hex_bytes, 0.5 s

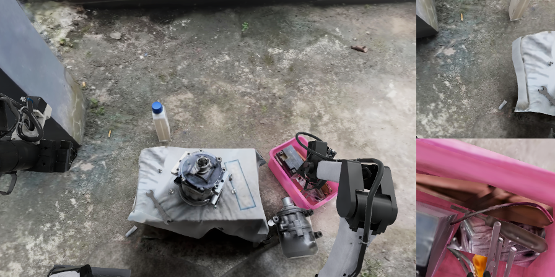R 428 948 361, 35 90 25, 69 -7 -72, 5. L -344 536 257, 2 87 49, 100 2 -7, 92. Camera 1085, 2 87 49, 100 -2 0

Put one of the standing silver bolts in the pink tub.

7467FFA6C83680D818FFF800800800800800800000
